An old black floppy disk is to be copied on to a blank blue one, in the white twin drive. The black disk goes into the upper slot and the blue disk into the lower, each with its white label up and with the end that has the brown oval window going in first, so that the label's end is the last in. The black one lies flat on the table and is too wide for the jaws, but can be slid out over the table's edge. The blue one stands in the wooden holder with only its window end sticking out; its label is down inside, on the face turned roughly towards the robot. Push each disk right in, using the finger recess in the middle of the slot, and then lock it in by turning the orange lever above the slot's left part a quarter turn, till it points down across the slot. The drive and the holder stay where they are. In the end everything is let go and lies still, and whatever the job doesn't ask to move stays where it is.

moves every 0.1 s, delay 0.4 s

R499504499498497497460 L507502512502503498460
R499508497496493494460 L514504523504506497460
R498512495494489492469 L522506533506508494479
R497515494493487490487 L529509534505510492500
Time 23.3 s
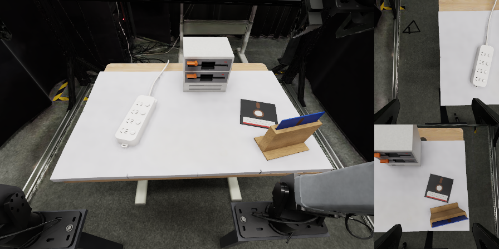C551 R567538340500587549600498503092 L405539334498588548600501502092

R497515494493485489493 L533509534505510491500
R498511496495489491500 L525506521503507492500
R499510495495489491500 L527506520503507492500
R499511494494488490500 L530504524505508491500
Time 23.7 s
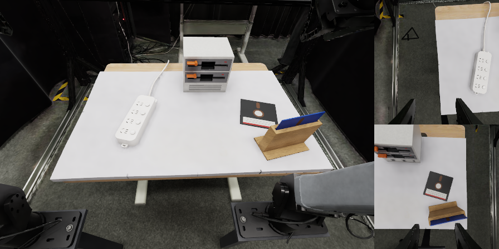C551 R566540339501589546600495508044 L408539342501585553600501497051

R499513493493486489500 L536506530506510490500
R499509495495489492500 L527507519502508492500
R500509494495488492500 L530507517502508492500
R499510494494487491500 L534504521505509491500
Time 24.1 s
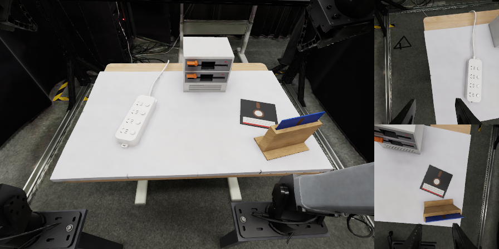C551 R565543337504591541597488519041 L415541351510581558599497488051

R498512492493485489500 L540504525506511490500
R499508494495489492500 L530507515501508492500
R500508494495489491500 L531507514501508492500
R500509493494488491500 L536503518504509491500
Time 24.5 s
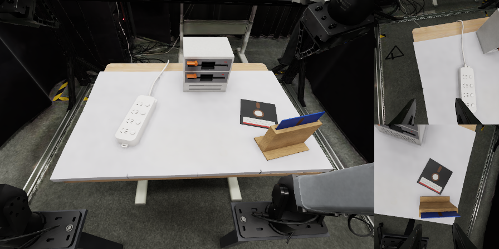C551 R565546336507593537594482530041 L423542359519576562598493479051

R499511492493486490500 L543503522506511490500
R500507494495489492500 L532506512502509492500
R501507494495488491500 L533507510501509492500
R501508493494487491500 L537504513503510492500
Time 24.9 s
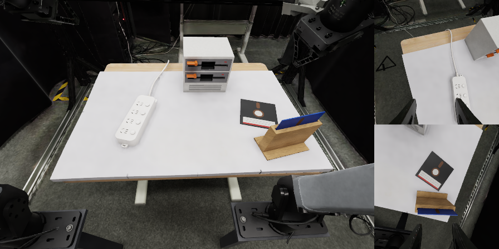C551 R565549334510594532588477540041 L431542366528571565595489471051

R500510491493485490500 L546504517505512491500
R500507493495489492500 L534507509501509492500
R501507493495489492500 L534507507501509492500
R501507492495488491500 L538503509503510491500
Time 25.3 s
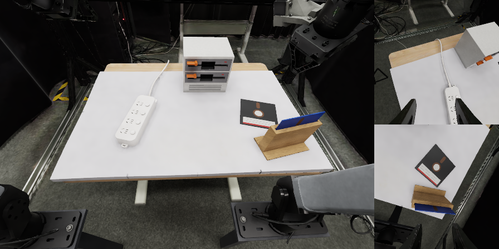C551 R565552333514595528582473551041 L441543373538564567591487461051

R501508491494486489500 L547504511505513491500
R501504493496488492500 L535507505501510493500
R502503493496488492500 L535508503501510493500
R502505492495487491500 L539504505503511492500
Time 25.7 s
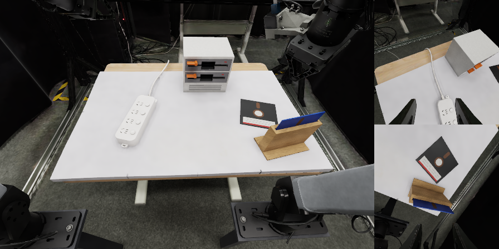C551 R564555332518595524575471559041 L450543377546559567587485454051

R501507491494486490500 L548505506504513491500
R501504493496489492500 L536508501501511493500
R502503494496489492500 L536508499501511493500
R502504493495487491500 L539504500503512492500
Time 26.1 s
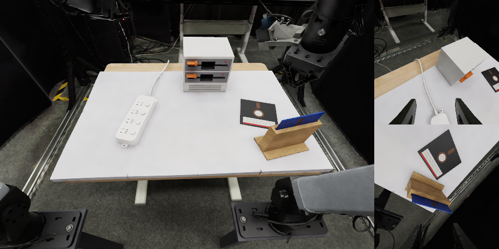C551 R564558330523595520565469570041 L462543382556549567581484443051

R502506492494485490500 L547505500504514491500
R502507492494484489500 L550509497503515491500
R503506492494484489500 L550509496504515491500
R503505494495485489500 L547509494503514492500
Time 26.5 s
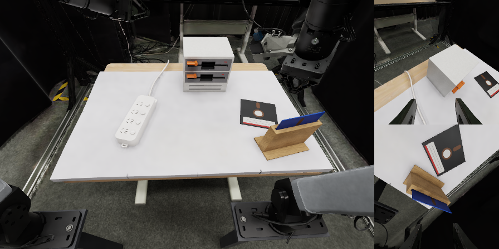C551 R564561328528594517555470578041 L473543385566540564574484434051

R503506495495484489500 L547511491503515492500
R503507495494484489500 L547511490504515492500
R503505496494485489500 L543511489504515492500
R503505497495484489500 L544514486503515493500
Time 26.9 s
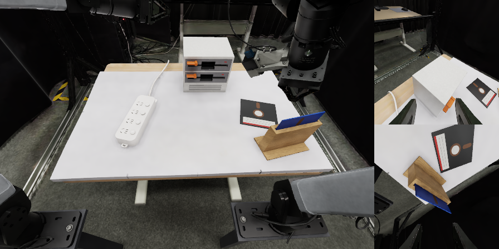C551 R564565326535593513540472587041 L487543386576528558563486424051

R503507497494483488500 L545515484504516493500
R503507497494485489500 L540515484503514493500
R503506497494484489500 L540516482504515493500
R502507497494483489500 L540516481505516493500
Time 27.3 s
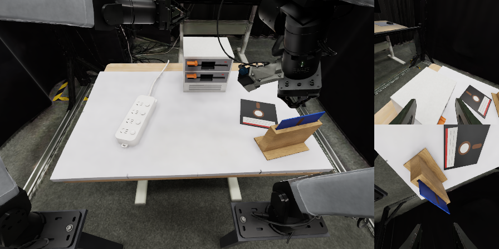C551 R564568324541590512527476593040 L500543386584516551553489416051

R502506497494485490500 L535517481503514494500
R502506498494484489500 L535520478504515494500
R502507499494483488500 L535516476506515492500
R502507498494485490500 L531515478505514494500
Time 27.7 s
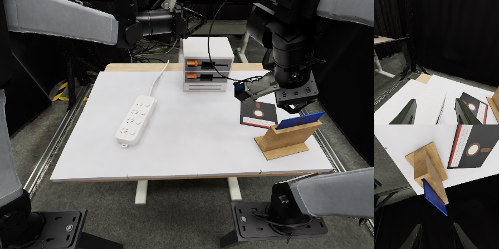C551 R565572322549586511509482598040 L513546382592503539539495408051

R503507498494485489500 L530523476504515495500
R502508499493484489500 L529520475507515493500
R502507498494485489500 L526516476507514494500
R502503500496489492500 L524521474506514495500
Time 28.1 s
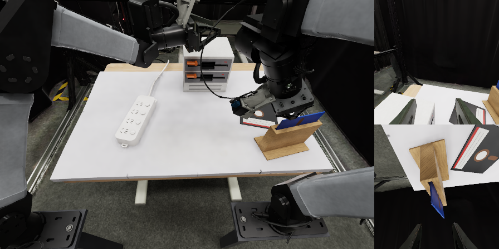C551 R564575321555583512495488599040 L522550378595492529529501404051

R502500501498493495500 L521522472508514493500
R502498502499496497500 L519523473508513493500
R501498502500496498500 L515520480503510497500
R501499502500497498500 L511517483502509499500
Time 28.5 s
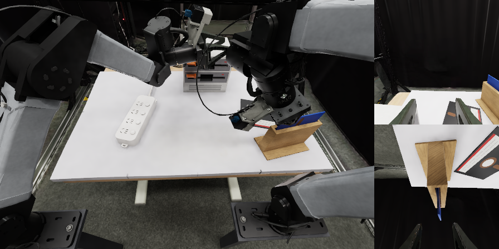C551 R565579320560579514481497598040 L531559371598484516517507402051

R501499502500497498500 L507509485505508497500
R501499501500497498500 L506510485505507496500
R501499501500497498500 L507515486503507498500
R501499501500497498500 L508514487502506499500
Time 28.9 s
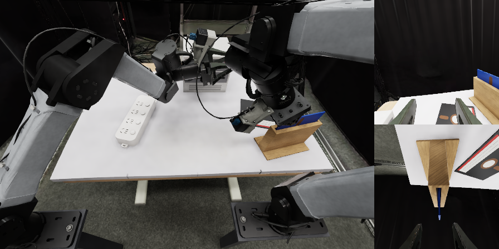C551 R565579320562577515477499597040 L536568363597477503507514401051

R501498501500497498500 L507509488502506499500
R501498501500497498500 L506505489502505498500
L505504490502505498500
L506506491502505499500
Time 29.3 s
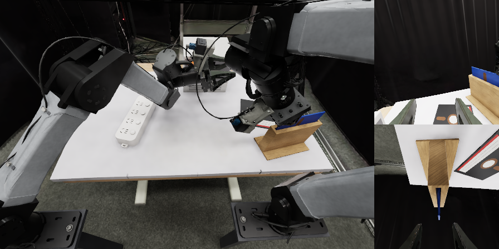C551 R565579320562577515477499597040 L537572360596474498503519402051

L506507491502505499500
L505505492502504499500
L505503493501504499500
L504500495500503500500
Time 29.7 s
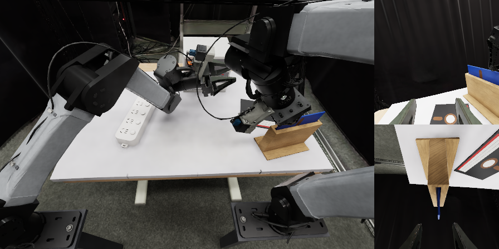C551 R565579320562577516476499597040 L537574358596472495501522402051

L504499495500503500500
L504499495
L504499496
L504499496
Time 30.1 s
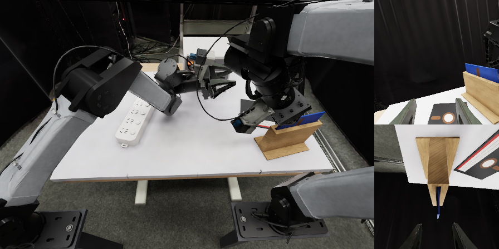C551 R565578320563576517475500597040 L537576357596472492499523403051

L504499496
L504499496
L504499496
L504500496
L503501497
L501502499
L500502500
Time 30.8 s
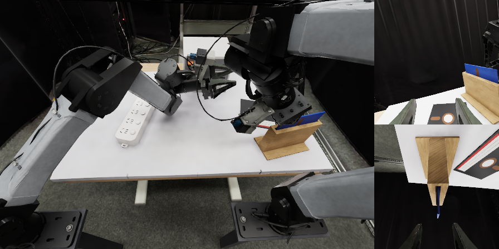C551 R565578320563576517474499597040 L538576357596472492498523403051

L500502501
L500502501
hold
hold
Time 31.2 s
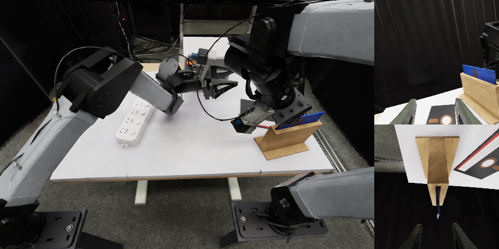C551 R565578320563576517474499597040 L538575356595472490496523403051

R503505501
R506509502
R511513502
R514513502
R514511501
R511506500
R510505500
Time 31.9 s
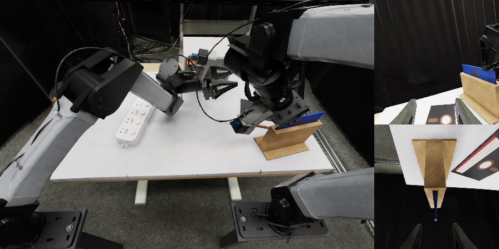C551 R565581321562576519474497596040 L538576356595472490496523403051

R509505500
R510506500
R509506500
R510506500
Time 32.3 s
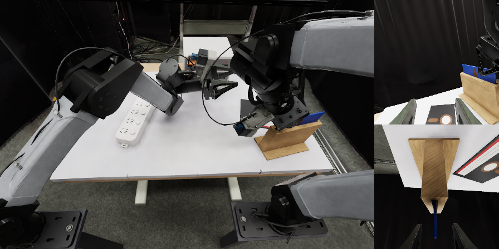C551 R568584322562576519474498596040 L538576356595472490496523403051

R509506500
R508503499
R506501499
R505500499
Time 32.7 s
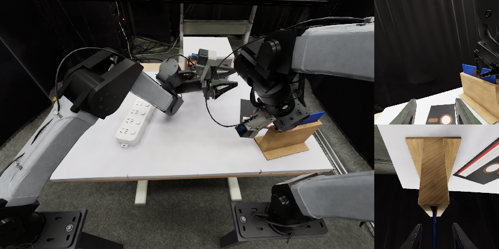C551 R570587323562576519473498596040 L538576356595472490496523403051

R504500499
R504500499
R504499499
R504499499
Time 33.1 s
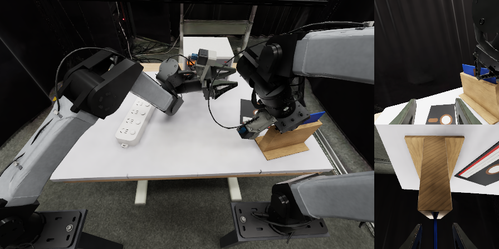C551 R571588323562576519473499596040 L538576356595472490496523403051

R504499499
R504499499
R504499499
R503500500
R502500500
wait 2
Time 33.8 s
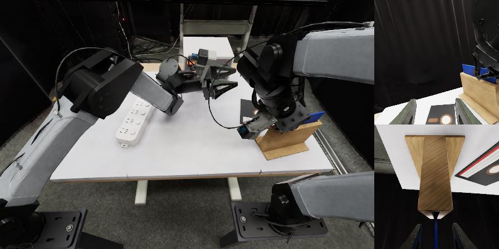C551 R571588323562576518473499596040 L538576356595472490496523403051

R501500500500500500460
R501500500500500500460
R500500500500500500485
hold
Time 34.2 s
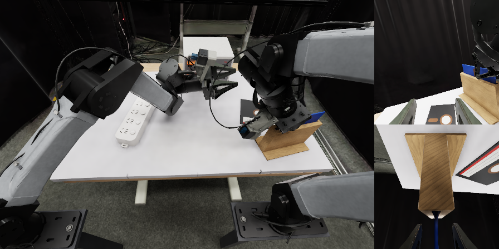C551 R572588323562576518474499596040 L538576356595472490496523403051

hold
hold
hold
hold
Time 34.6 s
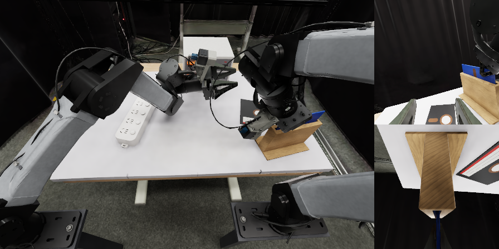C551 R572588323563576518474499596003 L538576356595472490496523403051

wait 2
R499492502501500500498 L501501500
R498483504502500501498 L502502500
R498471506503500501498 L503503500
R498462507504500501498 L503503500
R498460507504500501498 L504503499499500501500
R498460507504500501498 L504503499
R498460506504500501498 L505502498
R499460505504500501498 L505502498
R499461505504501501498 L506503498500500501500
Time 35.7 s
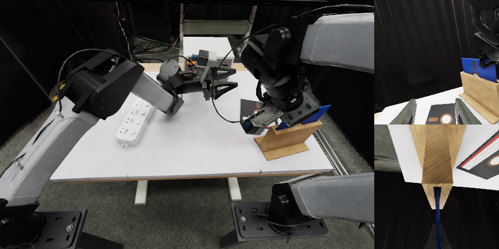C551 R572581322563576517474501596003 L539577356595472490496523403051

R499461505504500501498 L506503498
R497458506506500506498 L505502498
R495456506508499511498 L505502497500500500500
R499458500511500516498 L505503498
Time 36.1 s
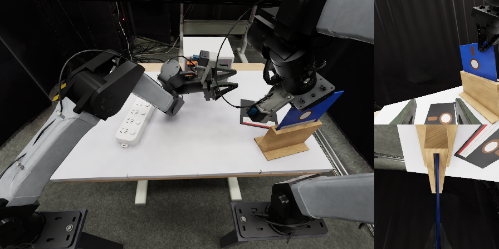C551 R572569323563576517474500596003 L539578356596473490496521402051

R503462492513501519498 L506503498
R506465482514502519498 L506502498
R506466478515502519498 L506500498
R504470476515503518498 L506498498
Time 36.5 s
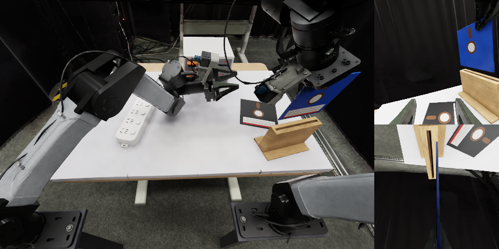C551 R572556324558578522475492596003 L540579356596474490495520402051

R502472476516503517498 L507496499
R498475481516502517498 L507495499
R495476486517502517498 L507494499
R493482508513499520498 L506494499
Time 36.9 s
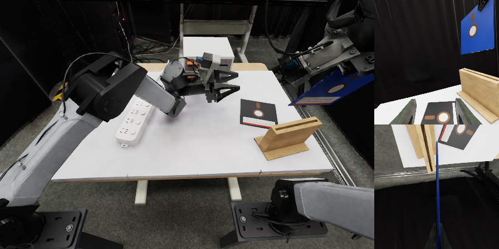C551 R576546318548583530484475595003 L541580356596474489494520402051

R492488527510496523498 L506493499502498498500
R492498542505492524498 L506492499503498498500
R492507549501490523498 L506492500503498498500
R492508548501490520498 L505493500502498498500
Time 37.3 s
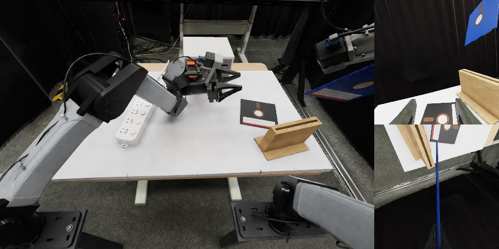C551 R581537309539583541501456590003 L543579355596475488493519402051

R491509546500491518498 L505493500502498498500
R491508543500492516498 L505494500502498498500
R491510544499493516498 L505494501502497498500
R489514543498493515498 L506495500501497499500
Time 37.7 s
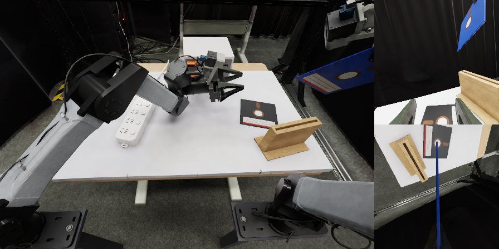C551 R581538318522588541508456589003 L544578355596474488493520402051

R487517542497493514498 L506496501501497499500
R484518541497493514498 L505494500502498498500
R483519539496494514498 L505492500502498498500
R481520537496495514498 L505493500502497498500
